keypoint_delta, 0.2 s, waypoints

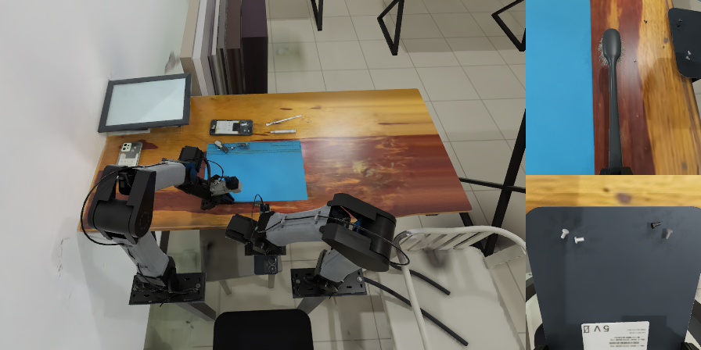R 0 889 287, 1 97 25, 100 -2 1, 73. L -113 849 420, 70 72 -3, -3 -1 -100, 8. Camera 890, -1 85 52, 100 1 0

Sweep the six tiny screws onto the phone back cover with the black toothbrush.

R504502493504505472491507477 L500500500500500507500500493
